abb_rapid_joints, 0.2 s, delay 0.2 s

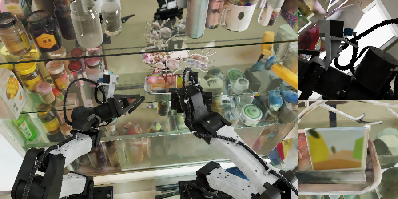R joints 30 44 42 -27 36 14, 275 -182 343, 90 -14 -40, -13 -99 7, 92. L joints -21 64 21 76 55 -84, 202 6 424, 16 -94 31, -59 16 79, 85. Camera -311 6 1058, 62 -4 -78, -7 -100 -1
T_ROB_R: MoveAbsJ [30.2,44.2,41.6,-27.1,35.6,14.1], vmax, fine, tool0;
T_ROB_R: g_MoveTo 92.0;
T_ROB_L: MoveAbsJ [-20.8,64.0,21.4,75.9,55.1,-84.4], vmax, fine, tool0;
T_ROB_L: g_MoveTo 84.8;

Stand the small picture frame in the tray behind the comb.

T_ROB_R: MoveAbsJ [36.1,40.4,42.9,-34.3,41.4,17.1], vmax, fine, tool0;
T_ROB_R: g_MoveTo 93.3;
T_ROB_L: MoveAbsJ [-20.8,63.9,21.6,75.5,55.1,-84.4], vmax, fine, tool0;
T_ROB_L: g_MoveTo 93.3;
